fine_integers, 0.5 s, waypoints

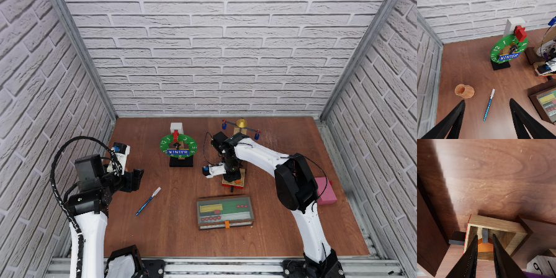R 350 -38 46, 1 0 -100, 100 10 1, 24. L 272 319 239, 76 -17 -63, -21 -98 2, 73. Camera -108 50 896, 62 0 -79, 0 -100 0
34962,-3771,4641,21037,23242,116,2430,27241,31944,23944,27324,-2734,13009,7264

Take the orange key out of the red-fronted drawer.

34957,-3870,3640,21022,23224,-48,2422,27224,31915,23920,27322,-2752,13001,7232
